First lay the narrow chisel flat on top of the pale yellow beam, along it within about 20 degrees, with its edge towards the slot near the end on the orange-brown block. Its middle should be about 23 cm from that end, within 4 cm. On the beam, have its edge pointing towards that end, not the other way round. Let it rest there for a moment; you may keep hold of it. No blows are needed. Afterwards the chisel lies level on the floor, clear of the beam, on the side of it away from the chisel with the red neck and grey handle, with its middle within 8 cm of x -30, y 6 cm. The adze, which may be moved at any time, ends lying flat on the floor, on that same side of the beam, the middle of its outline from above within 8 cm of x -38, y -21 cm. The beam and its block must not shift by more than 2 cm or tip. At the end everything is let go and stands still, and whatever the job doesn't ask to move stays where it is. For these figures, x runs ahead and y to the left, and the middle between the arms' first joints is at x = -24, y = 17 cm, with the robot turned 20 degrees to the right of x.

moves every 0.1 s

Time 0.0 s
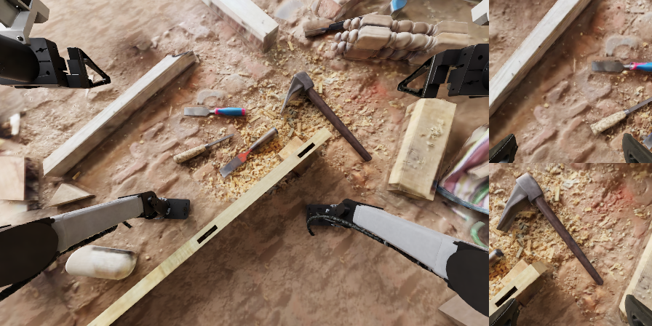C577 R591566304502587549600499499093 L415566312502588547600498498093

R496510509501498500500 L508511495500505500495
R492519519502495500500 L517523490499511500495
R489527527504492500493 L524531485499518500491
R489525531507490500493 L528528486501522500494
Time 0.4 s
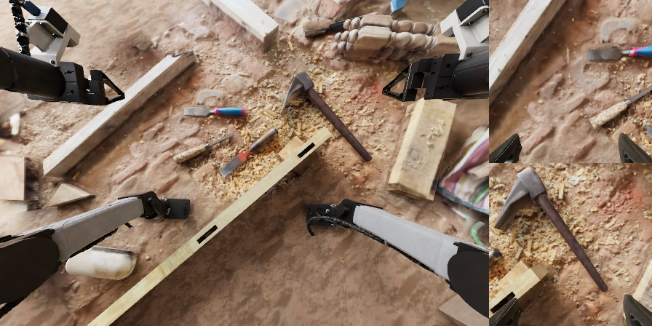C577 R589574308500588547600499503089 L419576308506591542599498489085

R489523534510489501492 L528524488503526500491
R486520536511486501495 L528524490503528499494
R484520538512484502494 L527524490503529499492
R483520539512483502500 L527524490503530499495
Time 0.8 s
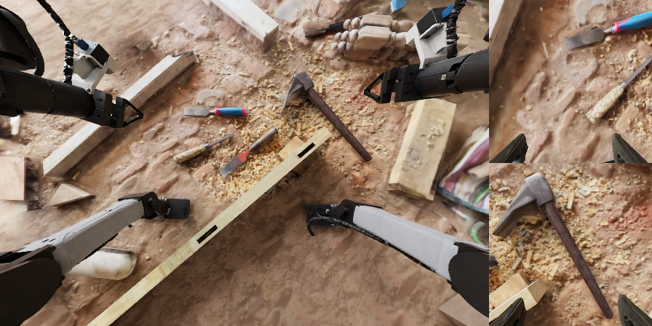C577 R586583316494585552599499514080 L426586303516591538594498465074

R483522539512482503494 L528523490503531499492
R483523539512481504495 L528522490503531499495
R482522538513481504493 L528523489502531498492
R482521538513481504500 L528524488502530498495
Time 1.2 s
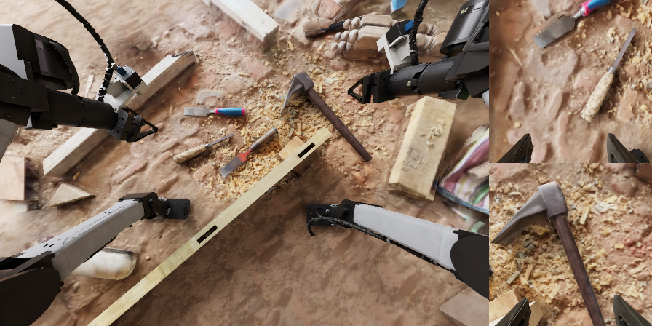C577 R582593326483581556596500528072 L433595299526592530580498440065

R482521537512481504494 L528526487502530498492
R481521537512481505500 L529527487502530498494
R481523535511482505495 L529529487502529498495
R480524533511482505500 L529530488503527498500
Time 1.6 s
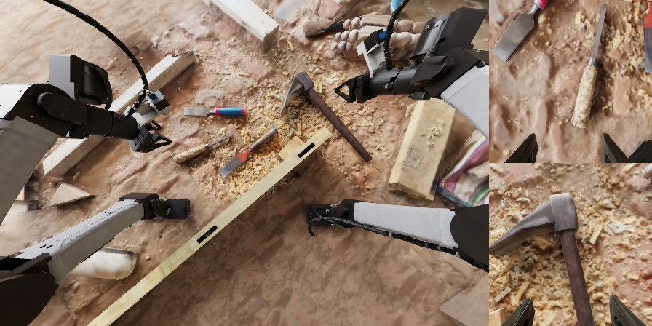C577 R579603336472576558591501542066 L440606294532592520559497420057

R480524532510484505500 L527532489503522498500
R480524531510485505500 L526533491503517497500
R484514522508488504500 L519520496503510497500
R485513519506491503500 L515518500503505496500
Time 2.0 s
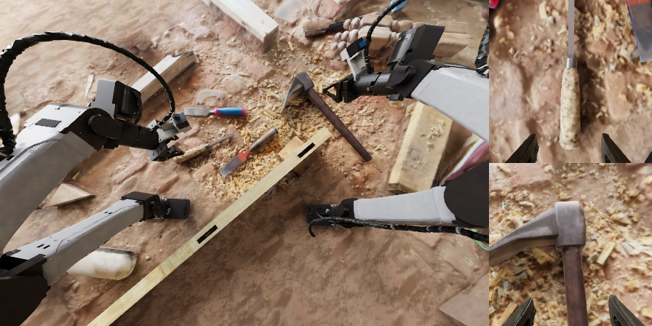C577 R575612344464572559586501552065 L446617291534593515545497411057

R486512516505493503500 L513517503503502496500
R486515516504494503500 L513521500501501497500
R489512511503495503500 L511515500500501497500
R490511508502496502500 L507507502500500497500
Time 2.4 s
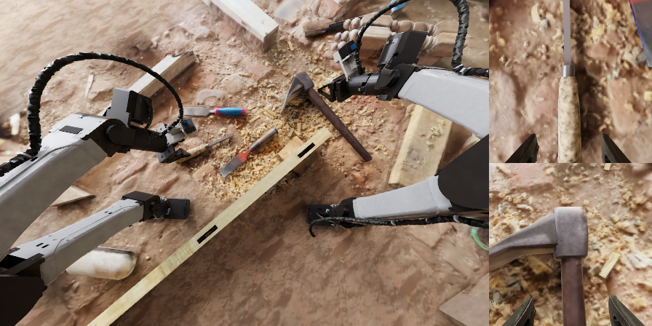C577 R573616348461570560584500554065 L449622291536592516543499410057

R491510506502497502500 L504502502
R490512506501497502500 L503501499
R492514504500498502500 L503501496498499498500
R493513503500498502500 L503502495498499498500
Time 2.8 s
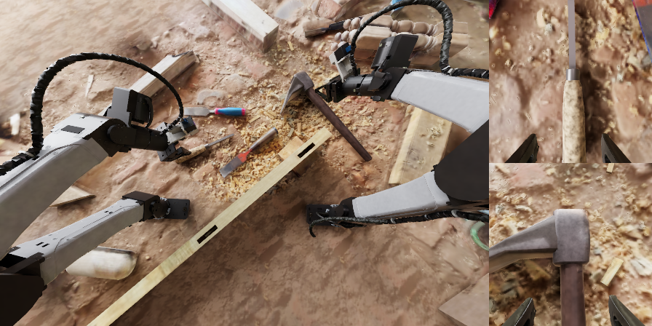C577 R571619350461570560583499556065 L449622292536592518543500410057

R494511503 L503502495497499498500
R494511503 L502501495498500498500
R493511503 L503500497
R494509501 L502500497
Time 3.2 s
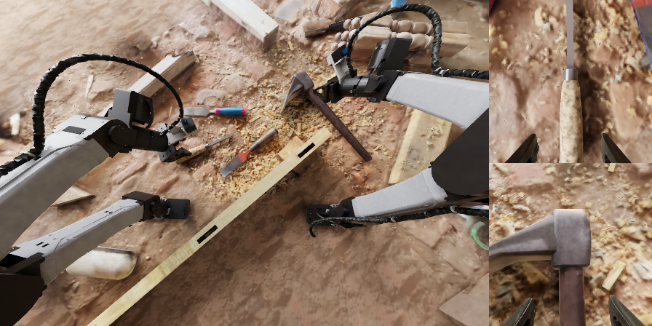C577 R571621351460569561583498556065 L449623292537591517544499410057

R495507500 L501500497
R496505499 L501500498
R496505499498499502500
R496506498498499502500
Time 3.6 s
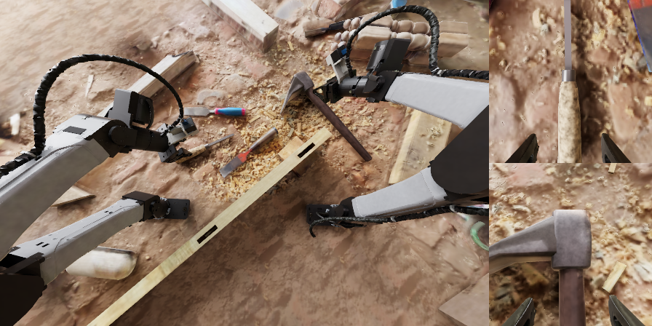C577 R571621351460569561583498556065 L450623291538591516543498410057

R496506498498500503500
R496504498
R497502499
R497500500
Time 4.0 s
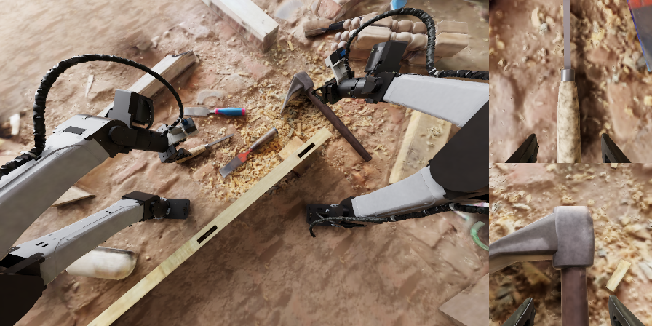C577 R570622351460569560583500556065 L450623291538591516543498410057

R498500500
hold
hold
hold
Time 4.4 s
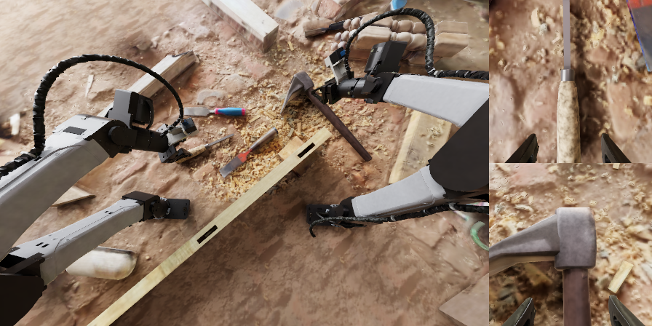C577 R570622351458569560583501556065 L450623291538591516543498410057

hold
R499509503 L501509502
R497519506 L503519503
R496527507500501499500 L505527505
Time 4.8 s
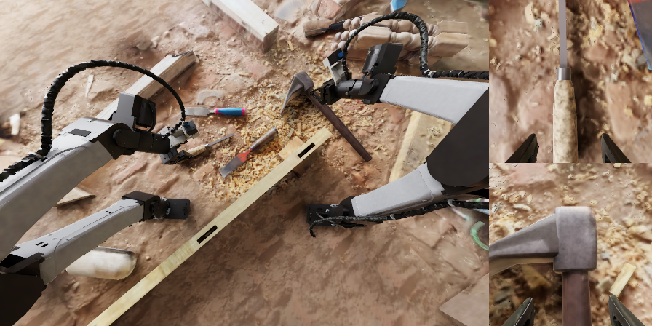C577 R569626352458569559582501557065 L450626290538592514543496410057

R496529508 L506529509
R498523509 L506525513
R501517512502503498500 L505521515504499500500
R502513511502503498500 L504516515504499500500
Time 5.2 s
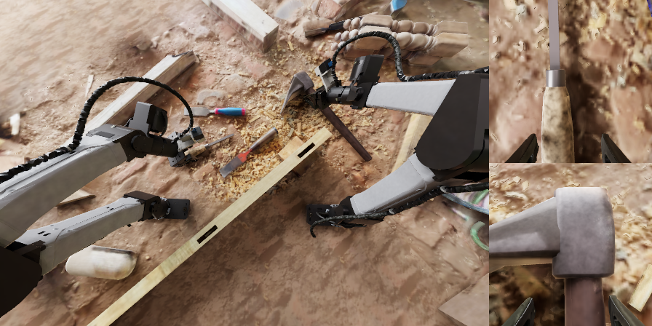C577 R566634353457569558582503557065 L452635290538592512542495410057

R502512509502503498500 L503514514504499500500
R503509507502503498500 L502511512504499500500
R504507506502503497500 L502509510504499500500
R504506505501502497500 L501507509503499501500
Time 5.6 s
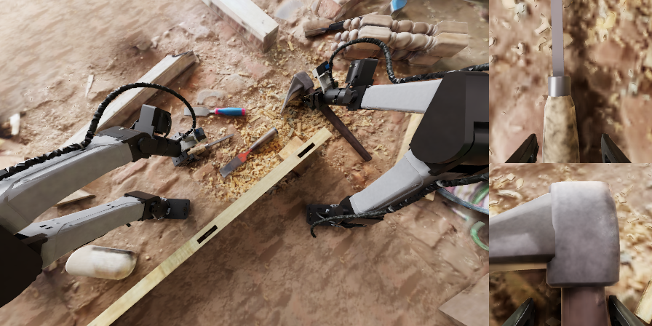C577 R566637355457568559582503557065 L452638291538591514542496410057

R504506505501502497500 L501506508
R504506504500502497500 L500506508
R504505504500502497500 L499506507
R504504504501502498500 L499506506
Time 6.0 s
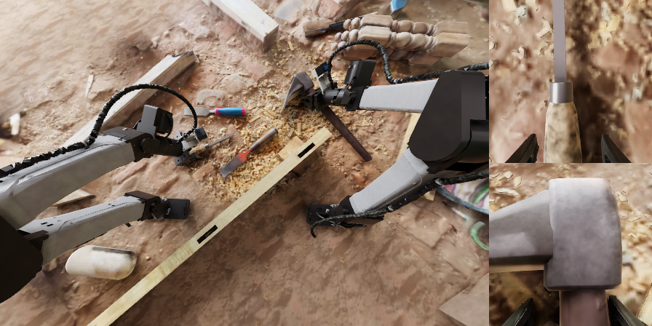C577 R566638355457568559582502556065 L453639292539591515542496410057

R504505504500502498500 L498506505
R504505503500502498460 L498505505501499501460
R504505502500502498460 L498504505501499501460
R503506500499502498460 L498504505501499501463
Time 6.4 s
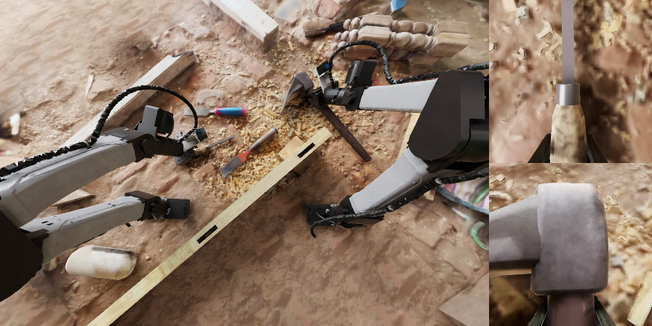C577 R567638357459567562584500555034 L453639292539591515542497410030

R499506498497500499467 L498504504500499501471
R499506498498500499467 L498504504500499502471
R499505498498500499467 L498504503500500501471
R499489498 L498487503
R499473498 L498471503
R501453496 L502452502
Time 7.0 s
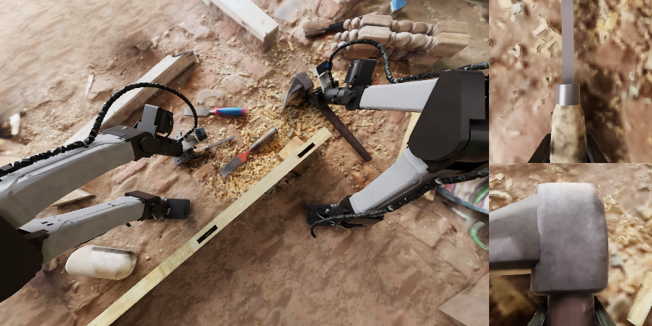C577 R567637357461569561583499555034 L453637291538592513543495410030

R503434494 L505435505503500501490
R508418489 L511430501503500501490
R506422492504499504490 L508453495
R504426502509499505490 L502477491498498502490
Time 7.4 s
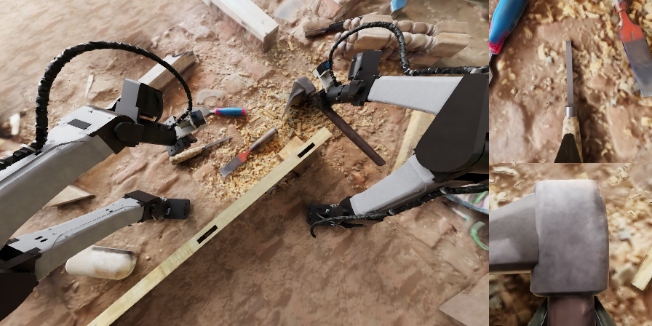C577 R568635349464580549584505554034 L458618295541589519540501409000

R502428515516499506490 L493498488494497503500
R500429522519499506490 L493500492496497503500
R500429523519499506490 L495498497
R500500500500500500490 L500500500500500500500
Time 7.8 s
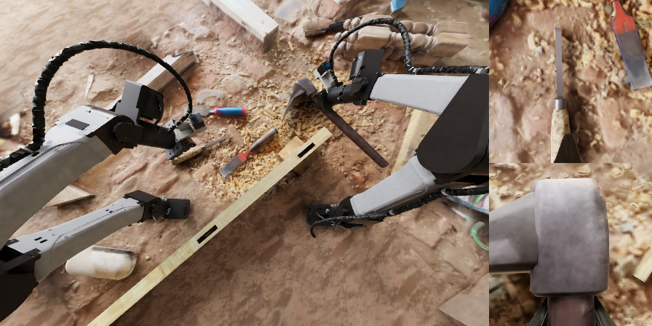C577 R569635347464581546584506554034 L457618292539591514542497409000

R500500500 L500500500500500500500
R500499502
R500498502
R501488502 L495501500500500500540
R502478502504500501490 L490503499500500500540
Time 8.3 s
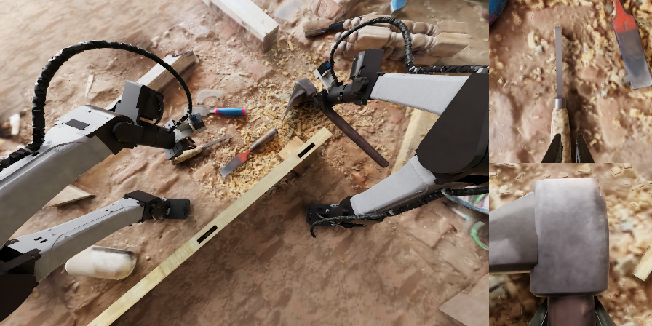C577 R569635347464581546584506554034 L456619292538591515543497410027

R504464503507500502490 L486507499501500500540
R506449504509500503490 L485509497501501500517
R506447504510500503490 L490507497501503499509
R506433507514499504490 L491509499502503499500
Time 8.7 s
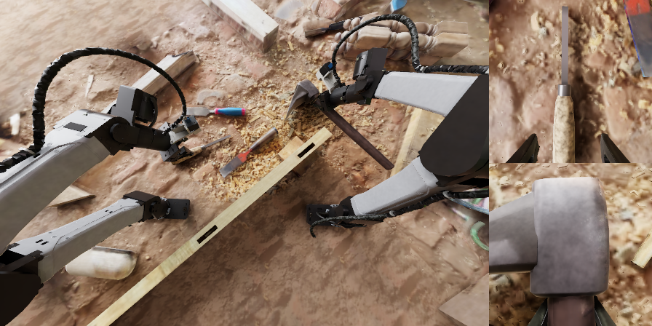C577 R571634344465584542584509553034 L451622291536592515545496411056

R505420514520499505490 L489513499502503498500
R501421520522498505490 L492511499502503498500
R498424526525497504490 L498504501503503498500
R493425534528496504490 L504498504504504497500
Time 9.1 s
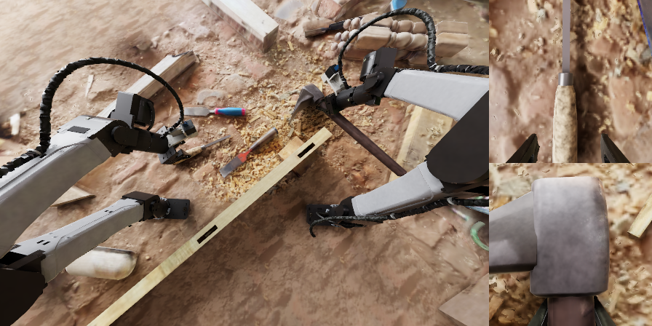C577 R574633339467587537586512549034 L448625290535592514545496411056

R491426537529495505490 L504497503504503497500
R491426537529495505490 L504498502503503497500
R491426537529495505490 L504498502502503497500
R491428537529495505490 L503499502502502498500
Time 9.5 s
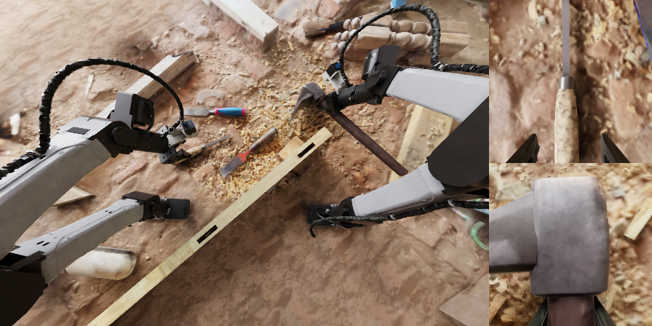C577 R574630340467585540586510550034 L449625291537592515543497410056

R490434535527495505490 L502499501
R491438529525495506490 L497503500
R492440524522495506490 L497513500
R495445518518495506490 L497519501
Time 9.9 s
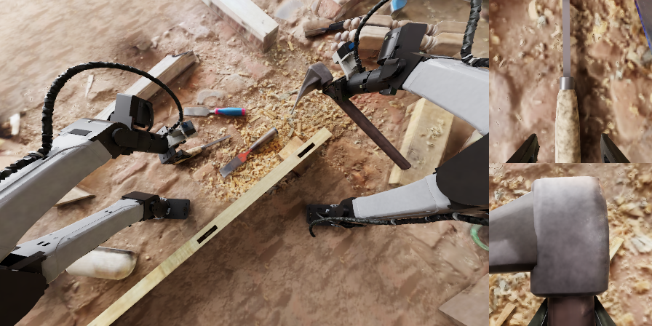C577 R574615345465578552585503552034 L448627290538591516543497410056

R498450516515496505490 L500522502
R498463513513496505490 L500514504
R497474511511496504490 L502514506
R494483510509496503490 L503515506
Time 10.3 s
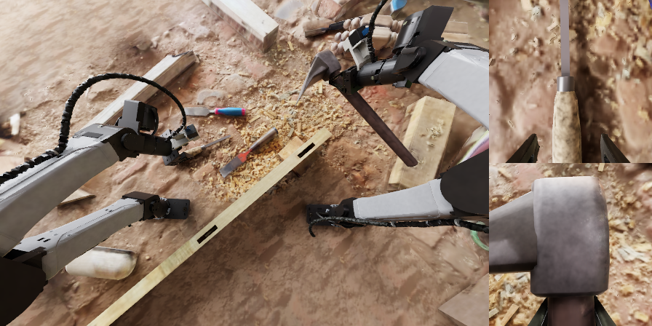C577 R575607346464575556585502552034 L448632291538591516542498409056

R493486510508496503490 L503516504
R493485511509496503490 L503515503
R493484513510496503490 L503512504
R494484514510496503490 L503510503
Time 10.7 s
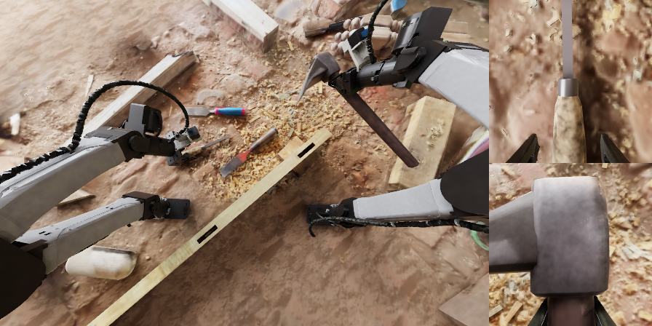C577 R574608346462575555585504553034 L448636292539591516542498409056

R495485514510497502490 L503509501
R497486513509498501490 L503508501
R499488512508499500490 L502508501
R499491509506499500490 L502508500
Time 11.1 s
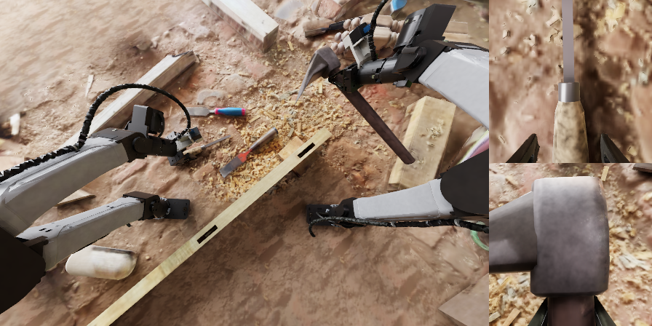C577 R574605348461571558584502554034 L449638292539591517542499409056

R499493505504499501490 L502508500
R499495503 L502507499
R498497502 L501507499
R498497502 L501507498
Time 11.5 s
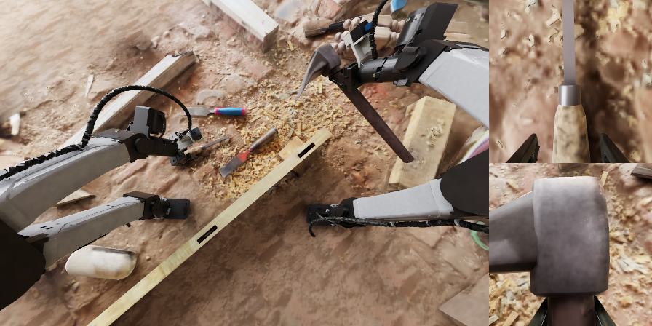C577 R574605349460570559584501555034 L449639293539590517542499409056

R499497502 L501506498
R499497502 L501505498
R499497502 L501504498
R499497502 L501504498
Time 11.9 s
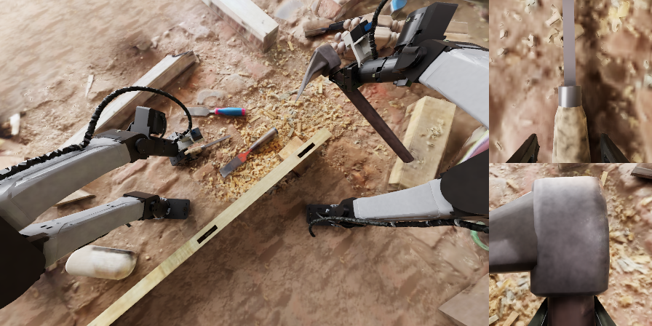C577 R574605349460570559584501555034 L450639293539590517542499409056

R499497502 L500504498498499501500
R499498502 L500503498
R499498502 L499502499
R499498501
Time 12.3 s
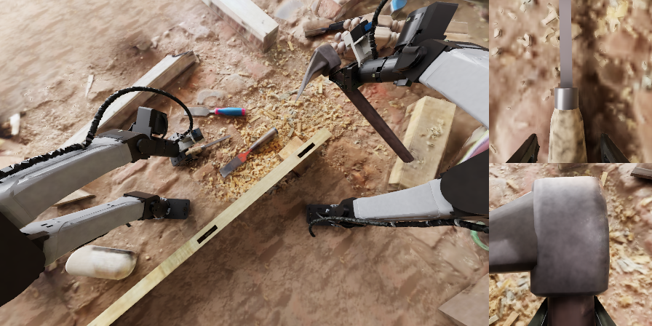C577 R574605349460570559584501555034 L450640292539591516542498409056

R499498502 L498501500
R499498502 L498501500
R499498502
R499498502
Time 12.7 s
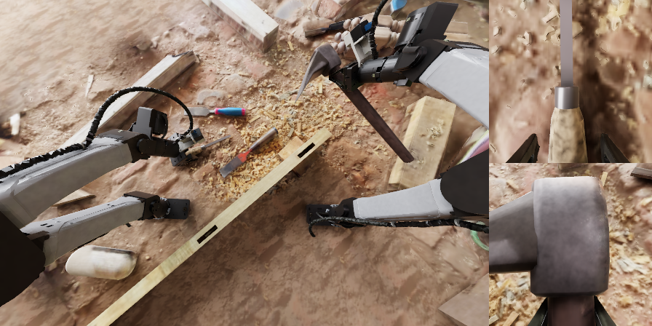C577 R574605349460570559584501555034 L450640292539591516543498410056

R499498502
R499498501
R499498502
R499498502 L500500500500500500460
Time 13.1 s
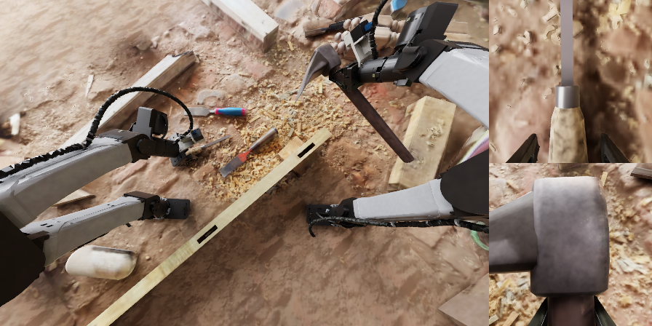C577 R574605349460570559584501555034 L450640292538591516543498410047

R499498502 L500500500500500500460
R499498502 L500500500500500500464
R499498501 L500500500499500500471
R499498501 L500500500500500500471
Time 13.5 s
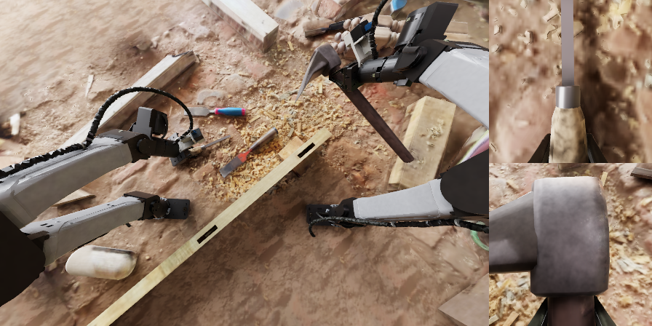C577 R574605349460570559584501555034 L450640292538591516543498410030

R499498501 L500500500500500500471
R499498502 L500484500
R499498502 L500467500
R499498502 L503448500
R499498502 L507433503
R499498502 L513431498
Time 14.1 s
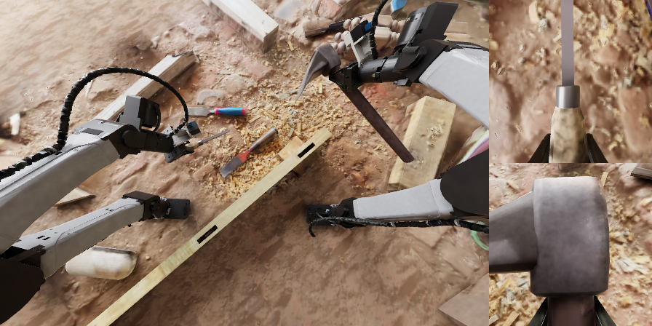C577 R574605349460570559584501555034 L451626293538591518542500409030

R499498502 L517435490
R499498501 L521440484496498500490
R499498502 L523441483497497500490
R499498502 L514457487498496500490
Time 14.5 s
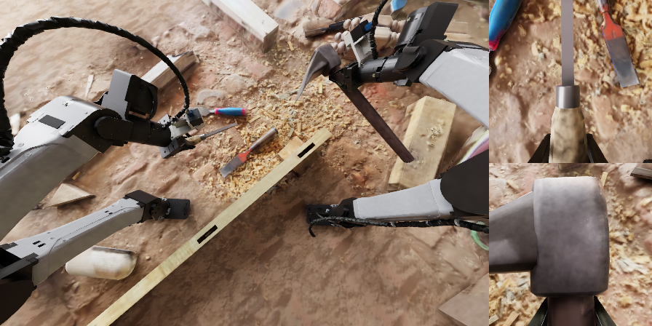C577 R574605349460570559584501555034 L459609290538591515539499408030

R498498502 L504474492499496500490
R498498502 L497488495499496500490
R499498502 L497490499500497500490
R498498502 L499489502502498499490
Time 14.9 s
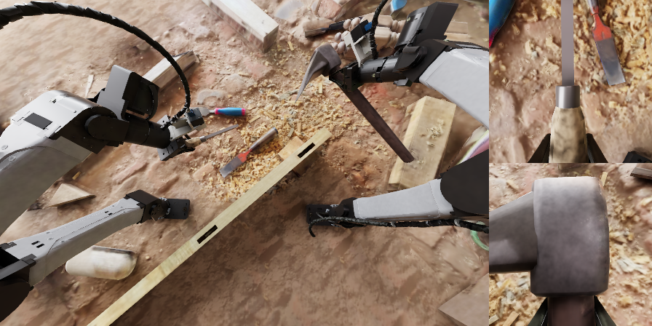C577 R574605349460570559584501555034 L459607287537592512541496409030

R498498502 L500488504503498498490
R499498502 L501489505504498498490
R499498502 L501491504504499498490
R498498502 L500494503
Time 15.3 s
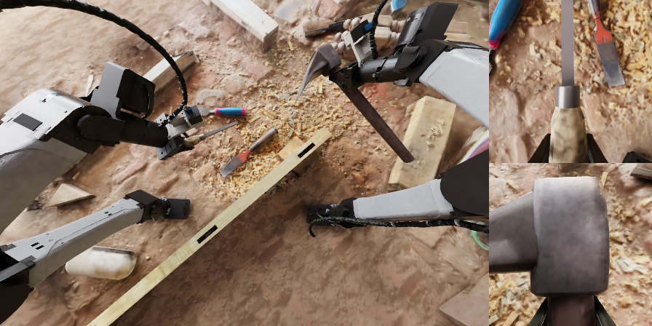C577 R574605349460570559584501555034 L459604288538591515542497409030

R498498501 L500497502
R499498502 L500499502
R499498502
R499498502
R499498502
R499498502
R498498502
R499498502
R499498502
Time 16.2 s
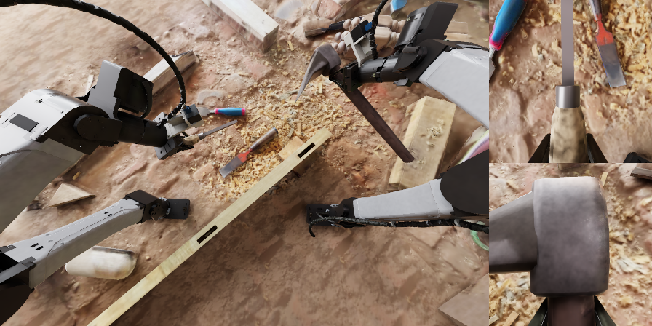C577 R574605349460570559584501555034 L459604288538591516543498410030

R508498490501501500490 L514499494500499500490
R518498479 L527499488
R527498468501502500490 L537499482500496500490
R531501460500503500490 L538499482500493499490
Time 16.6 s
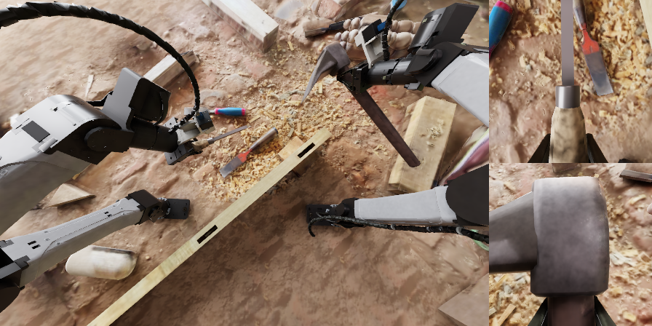C577 R580601345463568563585499552034 L468604284538591515539498408030

R529507457497503500490 L536499485500488499490
R523513456495501501490 L536500487500487499490
R519518454493500502490 L537500488501486500490
R517521453492500504490 L538500490501485500490
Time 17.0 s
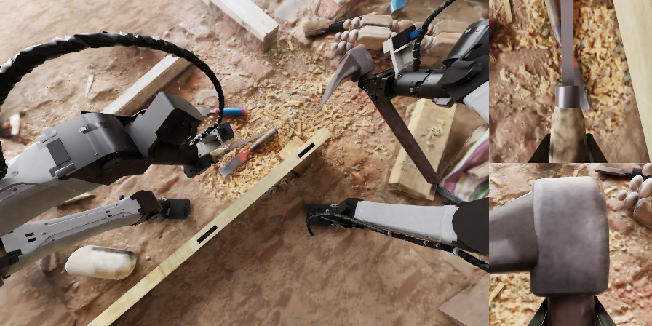C577 R593598335469567568589495546034 L480603276538591516543498410030

R516522451491500504490 L539500491501485499490
R515522451491501505490 L539499492502484499490
R512524450491501506490 L539499491502485499490
R508526448491500507490 L540499491503485499490
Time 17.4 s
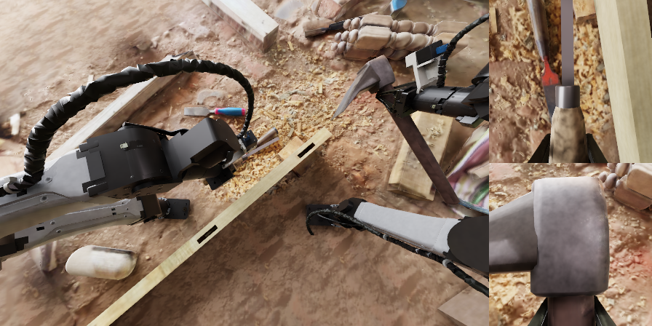C577 R604598324477568570592491539034 L493603270537591519550498414030

R504529447491500509490 L539499490503486499490
R500532445490500510490 L539499490503487499490
R495534445490499512490 L539500490503488499490
R490536445490499513490 L539502489503488499490
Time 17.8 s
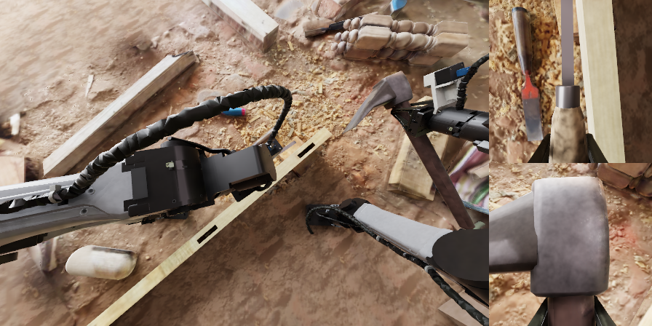C577 R613599310485568571594487533034 L506602264536591522556497417030

R485537444490499515490 L538508489503490500490
R481539444490499517490 L536513488503492500490
R476540444490498519490 L526521493503493500490
R471542445491498520490 L517527497503494500490
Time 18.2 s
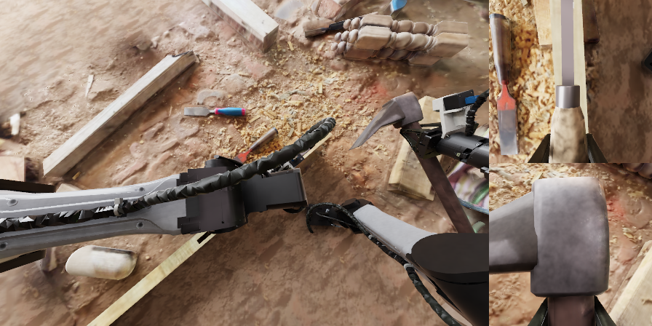C577 R620603296493570571595482527034 L517606260536590523560497420030

R465543446492497522490 L508525502504495500490
R459544447493497524490 L503526504504496501490
R454537462494495526490 L499522503504497503490
R449535467495495528490 L499520502503498503490
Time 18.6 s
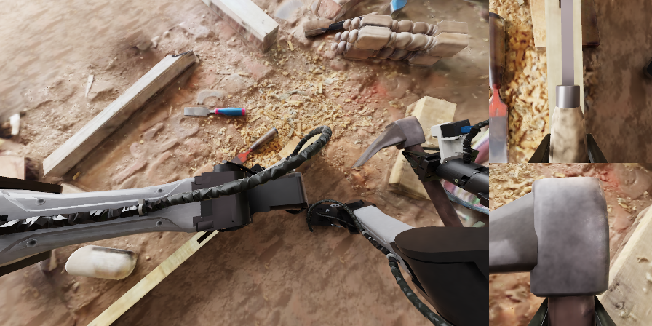C577 R624608283500573568595478524034 L519610260537590524561496421030

R446533470497495529490 L498518502503498503490
R444534469497497531490 L496519501503498503490
R444533474497497533490 L496517501503498504490
R441530480498497534490 L496516501503498504490
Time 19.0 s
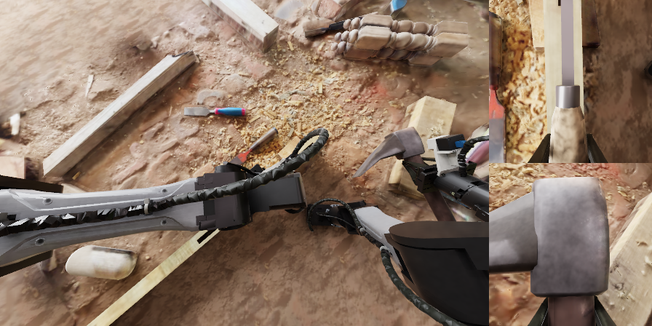C577 R625611276504574567593473524034 L519611260538589524562496421030

R439529483498497535490 L496515502503498504490
R438529483499498537490 L496515502503499504490
R437528485499498538490 L495515501503499504490
R436527487500498539490 L495516501503499504490
